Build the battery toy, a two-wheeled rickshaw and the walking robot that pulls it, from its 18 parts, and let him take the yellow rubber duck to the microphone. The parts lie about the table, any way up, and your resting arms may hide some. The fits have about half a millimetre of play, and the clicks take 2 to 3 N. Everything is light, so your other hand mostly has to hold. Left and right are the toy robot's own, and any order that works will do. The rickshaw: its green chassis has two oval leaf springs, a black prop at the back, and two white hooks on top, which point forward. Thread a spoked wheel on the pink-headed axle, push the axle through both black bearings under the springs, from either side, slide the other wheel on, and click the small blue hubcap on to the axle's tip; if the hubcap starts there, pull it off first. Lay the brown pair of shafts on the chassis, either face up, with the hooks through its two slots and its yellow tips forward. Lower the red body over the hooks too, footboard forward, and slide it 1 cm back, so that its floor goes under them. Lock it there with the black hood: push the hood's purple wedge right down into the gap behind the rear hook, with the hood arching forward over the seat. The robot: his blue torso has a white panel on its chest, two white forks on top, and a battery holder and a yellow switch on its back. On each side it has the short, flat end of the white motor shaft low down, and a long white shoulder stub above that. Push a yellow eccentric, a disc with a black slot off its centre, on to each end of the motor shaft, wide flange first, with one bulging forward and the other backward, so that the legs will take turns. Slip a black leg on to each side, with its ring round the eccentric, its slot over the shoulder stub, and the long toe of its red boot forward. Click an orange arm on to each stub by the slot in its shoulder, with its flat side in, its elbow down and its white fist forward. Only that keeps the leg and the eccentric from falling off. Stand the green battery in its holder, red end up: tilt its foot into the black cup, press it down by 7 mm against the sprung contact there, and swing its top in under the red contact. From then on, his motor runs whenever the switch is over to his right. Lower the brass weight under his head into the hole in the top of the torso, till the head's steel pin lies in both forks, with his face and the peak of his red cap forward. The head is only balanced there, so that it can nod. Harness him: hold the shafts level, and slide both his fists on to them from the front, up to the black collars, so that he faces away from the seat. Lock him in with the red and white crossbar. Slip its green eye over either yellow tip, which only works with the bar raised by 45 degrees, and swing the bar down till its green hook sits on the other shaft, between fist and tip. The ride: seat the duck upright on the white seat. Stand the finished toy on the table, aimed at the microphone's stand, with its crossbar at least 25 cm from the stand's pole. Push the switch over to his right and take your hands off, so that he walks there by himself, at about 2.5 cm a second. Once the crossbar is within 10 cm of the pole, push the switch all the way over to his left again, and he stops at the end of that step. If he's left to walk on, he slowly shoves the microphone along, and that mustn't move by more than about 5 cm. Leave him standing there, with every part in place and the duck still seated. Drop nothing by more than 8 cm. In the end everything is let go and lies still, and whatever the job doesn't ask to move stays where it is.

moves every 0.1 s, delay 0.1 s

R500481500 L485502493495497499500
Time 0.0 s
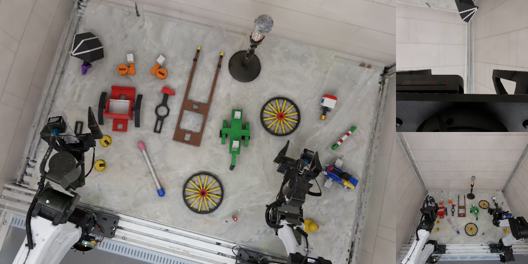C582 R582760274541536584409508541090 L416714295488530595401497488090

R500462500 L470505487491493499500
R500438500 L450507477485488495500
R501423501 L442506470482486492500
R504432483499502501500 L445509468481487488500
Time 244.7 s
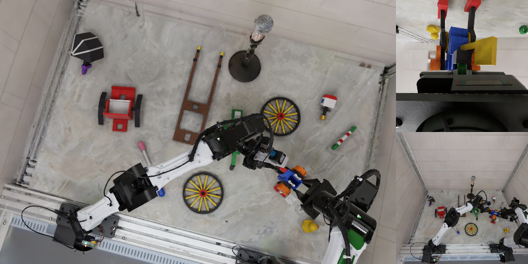C582 R578748244462586535569502572032 L560748258577541451552503585013

L495530496503500512490
L495525497502500509490
L496520497501500506490
L496515498500500504490
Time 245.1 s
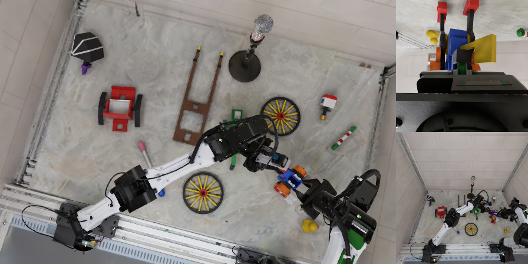C582 R578748244462586535569501572032 L561748258575547454552501586013

L497510499500500503490
L497506500501500501490
L498501500501500500490
L498501500
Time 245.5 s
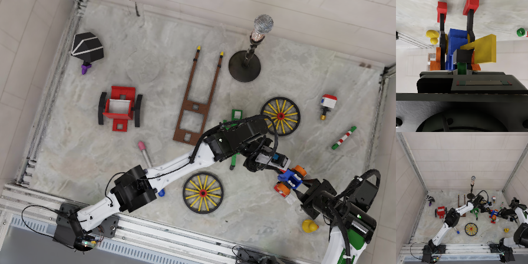C582 R578748244462586535569501572032 L561748258576546454552500585013

L498501500
L498501500
L498501500
L498501500
L498501500
L498501500
L498501501
L498501500
L499500500501500501514
L500499500500500500505
L500496500500500500517
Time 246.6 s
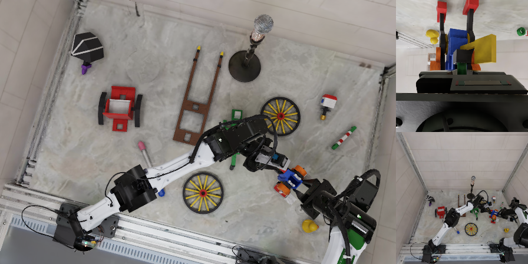C582 R577748244462586534569501572032 L561748258576546454552500586018

L499494499499501499510
L499487499499501499511
L499480499
L499470499
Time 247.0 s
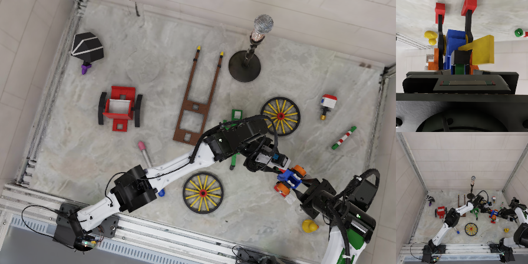C582 R577748244462586534568501573032 L561749258576547455551500586033

L498459499
L494462501
L490470501
L489480500
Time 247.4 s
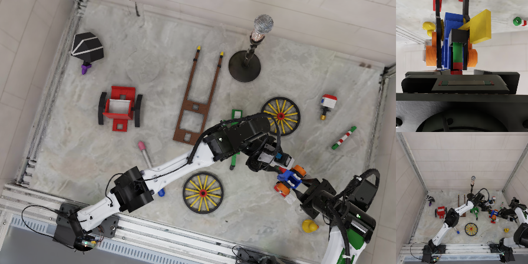C582 R577748244462586534568501573032 L561741259577546455551498586034

L492479498
L494477499
L495475499500502497500
L495474499501502497500
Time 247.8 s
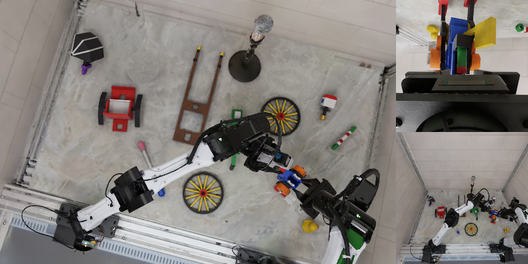C582 R577748244462586534568501573032 L560743258575548455551502586034

L496474500501502496500
L496475500501502496500
L496477500501502496500
L496477500501502496500
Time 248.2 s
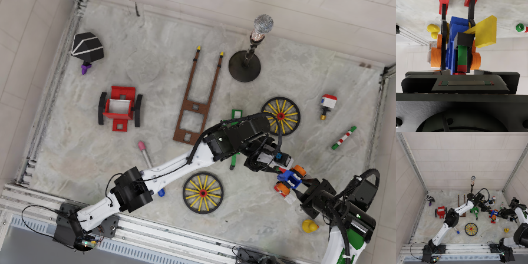C582 R577748244462586534569501573032 L560742258575548454551502586034

L496477500501502496500
L496477500501502496500
L496477500501502496500
L496477500501502496500
L496479500500502496500
L497483499500501497500
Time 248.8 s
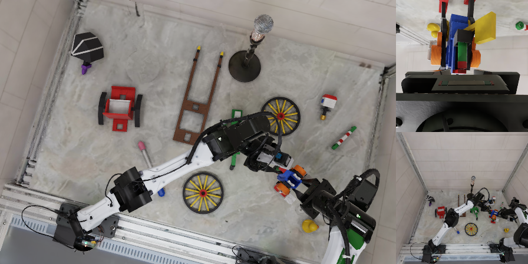C582 R577748244462586534569501573032 L560740258575548455551501586034

L498488498
L499491498
L499493498
L499493498
